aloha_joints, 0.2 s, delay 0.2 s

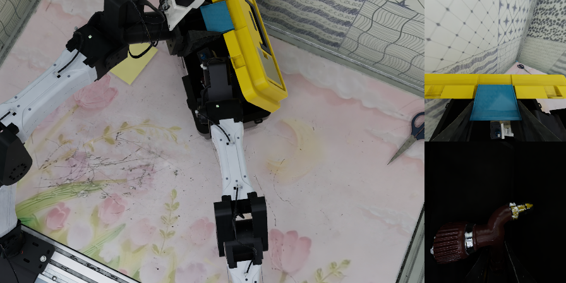R joints 32 151 132 -37 12 -22, 560 3 30, 58 11 -81, 65 -66 37, 20. L joints -15 121 111 -10 32 11, 574 63 292, 63 -73 -28, -75 -66 2, 64. Camera 132 -153 1199, 23 11 -97, 42 -91 0
[-0.260, 2.106, 1.943, -0.171, 0.555, 0.195, 0.73, 0.552, 2.631, 2.302, -0.640, 0.214, -0.387, 0.23]

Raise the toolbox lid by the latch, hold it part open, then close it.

[-0.260, 2.106, 1.943, -0.171, 0.555, 0.195, 0.27, 0.552, 2.628, 2.309, -0.649, 0.214, -0.387, 0.46]
